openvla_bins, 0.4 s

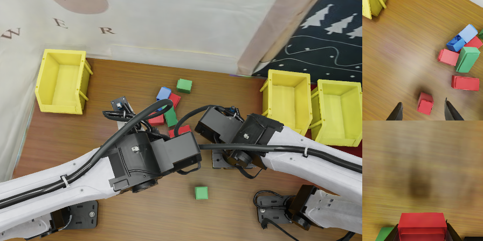R 120 101 668, -1 29 96, 100 -1 2, 47. L -100 47 596, -19 -20 96, 92 -38 11, 45. Camera 728, 1 -27 -96

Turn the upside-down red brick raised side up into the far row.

127 129 134 128 128 128 7 128 128 128 128 127 128 126
